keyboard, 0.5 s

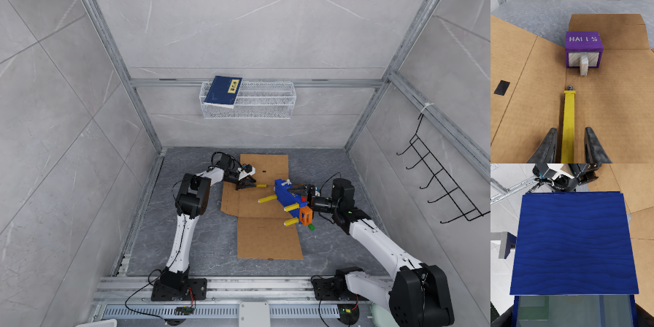R 178 675 379, -94 22 27, 8 89 -45, 84. L 50 852 575, 92 39 -4, -4 -1 -100, 26. Camera 889, 1 77 64, 100 -1 0

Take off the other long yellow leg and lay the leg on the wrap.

R> x14 L> a38 r36 s34 i11 q1 l1 z3
